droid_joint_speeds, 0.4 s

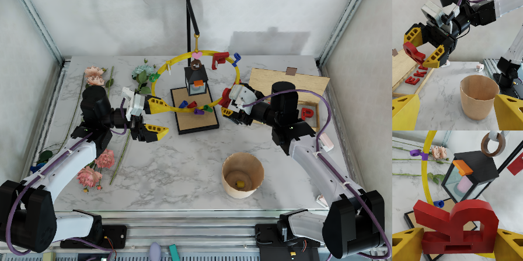R joints 16 72 52 -2 -34 -41, 350 -118 257, 60 73 -31, 78 -45 44, 57. L joints -14 75 46 24 76 3, 256 67 297, -2 -100 -1, -100 2 2, 63. Camera -158 -9 950, 50 -1 -87, -1 -100 1

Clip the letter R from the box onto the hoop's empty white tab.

[0.17, 0.17, -0.11, 0.58, -0.49, -0.87, 0.82, 0.00, 0.00, 0.00, 0.00, 0.00, 0.00, 0.32]
